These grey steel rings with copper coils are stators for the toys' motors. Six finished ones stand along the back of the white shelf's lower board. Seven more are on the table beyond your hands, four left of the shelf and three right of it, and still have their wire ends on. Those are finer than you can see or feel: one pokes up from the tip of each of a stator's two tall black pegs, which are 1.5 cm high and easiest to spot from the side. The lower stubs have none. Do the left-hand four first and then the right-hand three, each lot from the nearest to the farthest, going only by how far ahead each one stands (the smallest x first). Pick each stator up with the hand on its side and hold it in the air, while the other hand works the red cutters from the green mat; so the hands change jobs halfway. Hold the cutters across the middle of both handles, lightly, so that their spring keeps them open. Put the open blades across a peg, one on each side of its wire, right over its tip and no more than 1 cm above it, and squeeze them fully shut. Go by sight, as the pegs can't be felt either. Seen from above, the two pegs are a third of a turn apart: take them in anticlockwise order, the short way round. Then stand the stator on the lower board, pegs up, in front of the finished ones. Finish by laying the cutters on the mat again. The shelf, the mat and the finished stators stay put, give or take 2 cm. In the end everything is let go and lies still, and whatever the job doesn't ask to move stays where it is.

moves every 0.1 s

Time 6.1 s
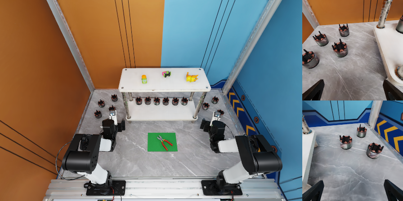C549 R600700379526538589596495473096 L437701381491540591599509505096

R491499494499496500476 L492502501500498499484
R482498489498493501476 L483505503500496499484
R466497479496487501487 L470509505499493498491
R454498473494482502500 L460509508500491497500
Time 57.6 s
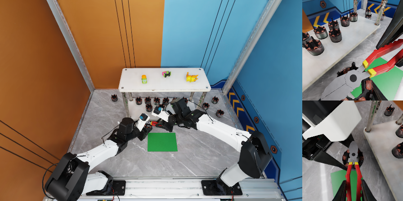C549 R506674355427565520526500596024 L495685359566545561568500427050

R500500500500500500477
R500500500500500500477
R500500500500500500477
R507495498500500500522
R513490497500500500522
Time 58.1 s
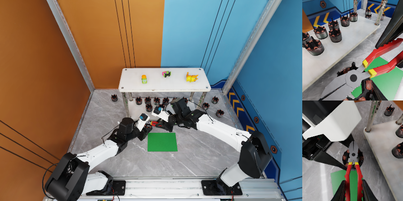C549 R506674355427565520526501596036 L495685359566545561568500427050

R527486492500500500518 L502500506500496500490
R538482487 L504499513500493500490
R552481481 L507499523500487499490
R559490473499497500500 L508501533500482499490
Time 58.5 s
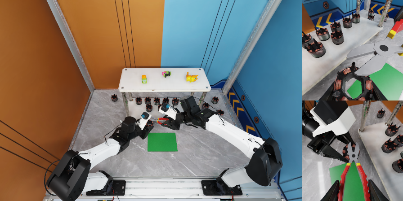C549 R517666355426563525530497595046 L498685362562545564572500431050

R557501470496496498500 L509502543500476499490
R551506469495495498500 L509499550501471499490
R540508471495494498500 L508496556502467498490
R533508472495494499500 L506495558502465498490
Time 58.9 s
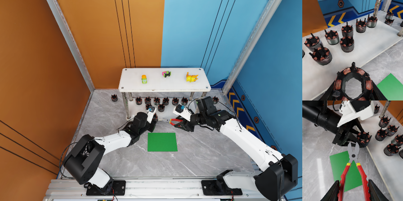C549 R533665351428564526531496595046 L504685376545546576586501448050

R519508476495494500500 L502503554502466498490
R509508479495494500500 L499512549501468499490
R503509482495495500500 L493528533500476500490
R502508484495496500500 L491537522499484501490
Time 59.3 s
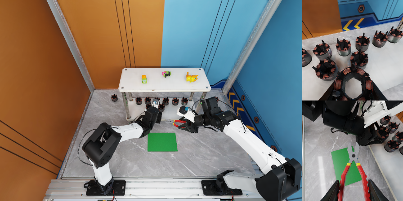C549 R537665349428564524529497596046 L507688390526545586596501471050

R502508486495496501500 L489538512500490501490
R502507487496497501500 L492533509501493500490
R502505488496497501500 L493526506502495499490
R501502492 L493524503501496499490
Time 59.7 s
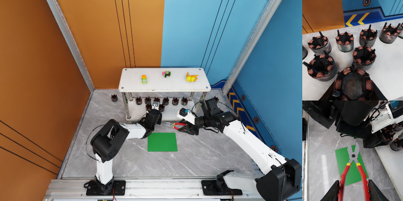C549 R537667346427565520526500597046 L507695392522545587597501475050

R501500496 L491521501500496500490
L491518499499496501490
L490517499499496501490
L490517498499497502490
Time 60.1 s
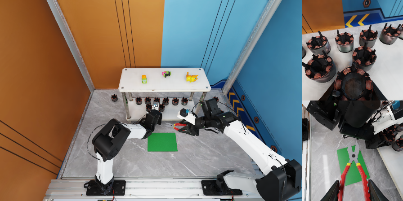C549 R537666345426565519525501597046 L508695393523543587597500475050

L489517498499497502490
L490518497498497502490
L491517497498497502490
L495511499
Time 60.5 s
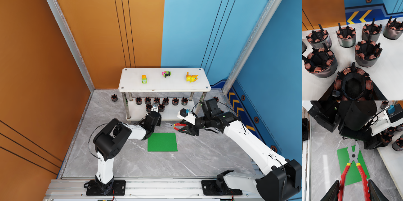C549 R537667345426565519525501597046 L506699392521545587597501477050

L497503500
hold
hold
hold
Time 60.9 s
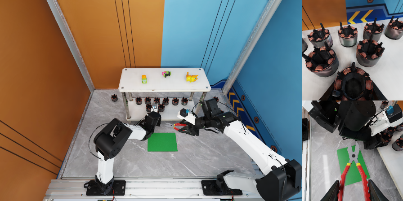C549 R537667345426565519525501597046 L506700392520544588597501478050

hold
L500500500499500501516
L500501500499500501516
L500500500499500501514
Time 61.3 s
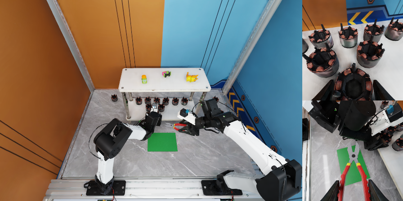C549 R537667345426565519525501597046 L505699392519543588598501478064

L500502499
L500503499
L500503499
L498498491
L496493483
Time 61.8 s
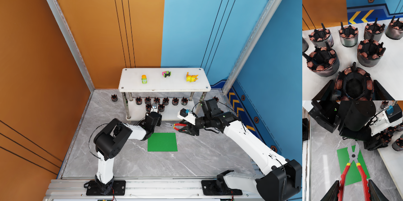C549 R537667345426565519525501597046 L505700392519544588598501478064

L493483470
L489475459
L473476456500499500500
L455482460499497500500
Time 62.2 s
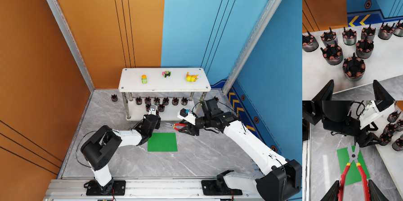C549 R537667345426565519525501597046 L501690381521542588597500477064

L435494469498495502500
L425501477498493502500
L423504481497494502515
L428505480497497503515
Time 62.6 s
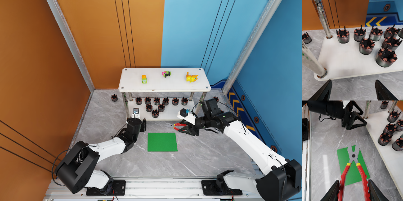C549 R537667345426565519525501597046 L476687374510542590599498489074

L431505481497499503509
L433507482497500503500
L436513492496501503500
L440517501495502503500
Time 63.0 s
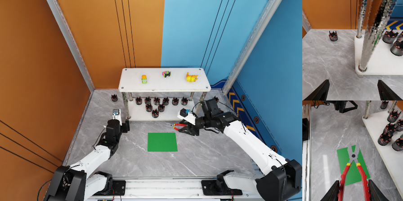C549 R537667345426565519525501597046 L448685372499540591600498502079

L450522519495503503500
L459525533496504502500
L474521552499504501500
L481507566505503501500
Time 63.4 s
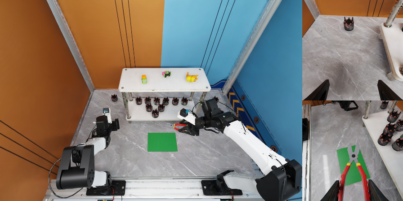C549 R537666345426565519525501597046 L431698381494552585600499508079

L488499576509502502500
L489500577509500502500
L488505574508498502500
L486510571506497502500
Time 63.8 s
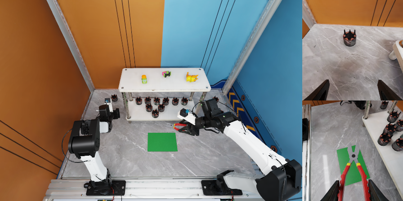C549 R537666345426565519525501597046 L427702406493548588600499508079

L487513562504497501500
L488516554503497501500
L491517539
L493519530
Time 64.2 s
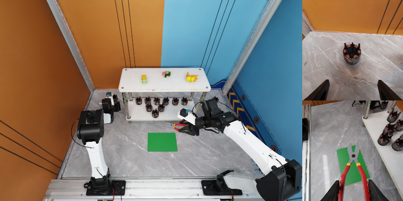C549 R537667346426565519526501597046 L424707423490545589599500511079

L496514516
L497508508
L498503502
L498502502
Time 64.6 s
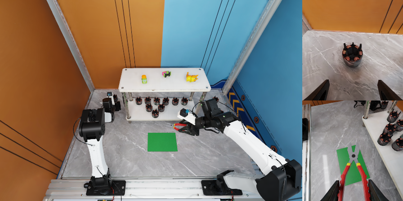C549 R537667346426565519526501597046 L424709426490546588599501511079

L498502502
L498502502
L499502502
L499502501
hold
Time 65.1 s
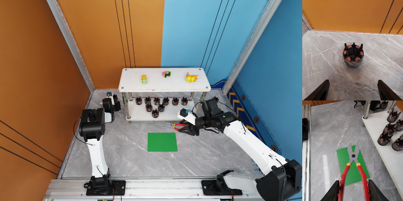C549 R537667346426565519526501597046 L423709426489545589599500512079

hold
hold
hold
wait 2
L500504507
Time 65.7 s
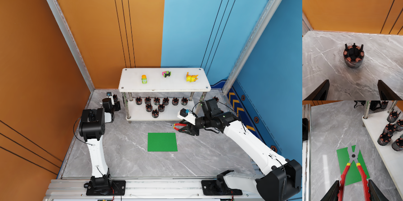C549 R537667346426565519526501597046 L423709426489545589599500512079

L499507514
L498510523
L498514527
L497514527
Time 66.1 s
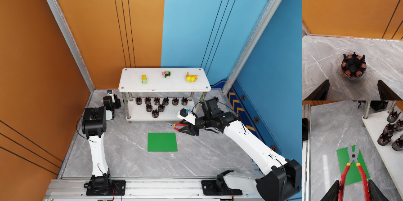C549 R537667346426565519526501597046 L422711435489542590599500512079

L497516524497500500500
L497516519496500499500
L497515517496500499500
L498513509495500499500
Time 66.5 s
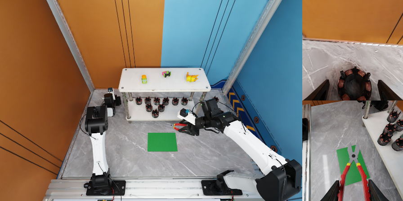C549 R537667346426565519526501597046 L421713443489541590599500512079

L500511502495500500500
L501509497495500500500
L501508496496500500500
L502507497497500500500
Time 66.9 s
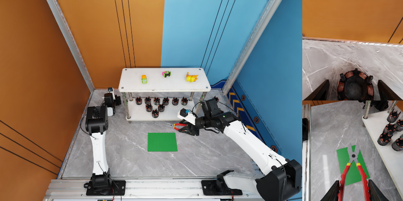C549 R537667346426565519526501597046 L421714444489543590599500512079

L502506497497501500500
L502506497
L502505498
L501503499
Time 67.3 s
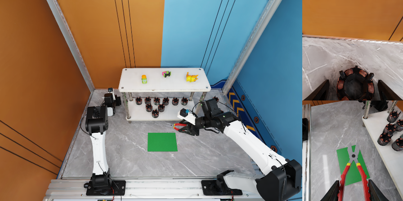C549 R537667346426565519526501597046 L421715443489545589599500512079

hold
hold
hold
hold
L500500500500500500460
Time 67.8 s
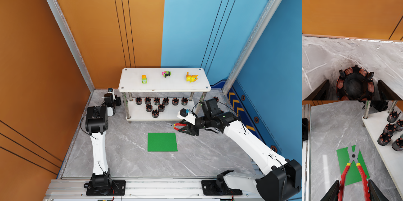C549 R537667346426565519526501597046 L421716443489545589599500512070

L500500500500500500460
L500500500500500500460
L498500500500499500460
L498500500500499500460
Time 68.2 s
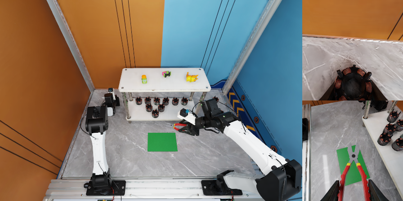C549 R537667346426565519526501597046 L421716443490545589599500511050

L499500500500499500460
R490499501500502500500 L499490499
R480498501501504500500 L499481498
R471498502501506500500 L500467491500500500490
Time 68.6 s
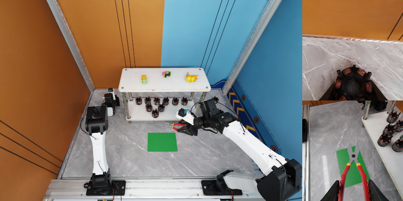C549 R534666345427565520527501596046 L421716443490545589599500511050

R468498503500507500500 L502452484500502500490
R480498506500508500500 L507450462501506500490
R491499509500507500500 L510447447504510501490
R497498508501505501500 L513446438508514501490
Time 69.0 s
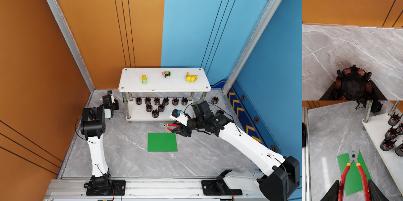C549 R528666345428565523530501595046 L423714427494555583600499507050

R498498506501503501500 L515446439512516501490
R498499504 L518445442515518501490
R499500503 L520445443516519501490
R499500502 L523445443516520501490
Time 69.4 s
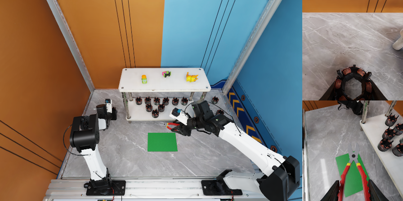C549 R527666346428564525533500595046 L427710403507557582600496494050

L524446442516520502490
L530450442516521502490
L535455442515522501490
L546461445512523501490
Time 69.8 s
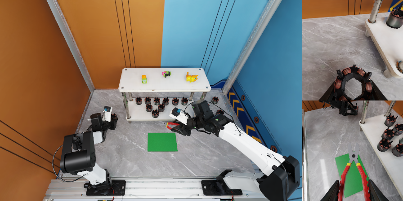C549 R527666346428564525533500594046 L435700382521551584597497478050

L555466447509524500490
L565471454508523500490
L573476459506524500490
L577481467504522499490
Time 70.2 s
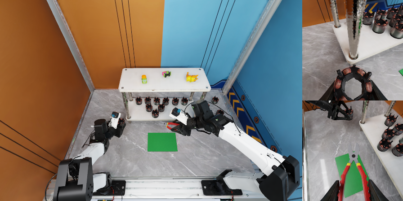C549 R527666346428564525533500594046 L455693368540547579590499456050

L575482474503519499490
L572482481503515499490
L568481486503511498490
R492503502 L559476493505508498490
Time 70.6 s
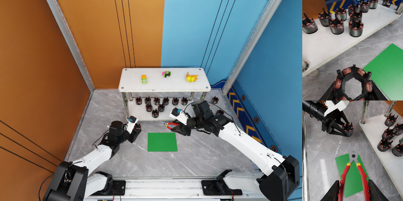C549 R527666346428564525533500595046 L480693359556550566577498436050

R485505505501500502500 L552471500506505497490
R476511509 L540470505507503496490
R471513513501501503500 L533471505507502495490
R473514515501502501500 L520474506507500495490
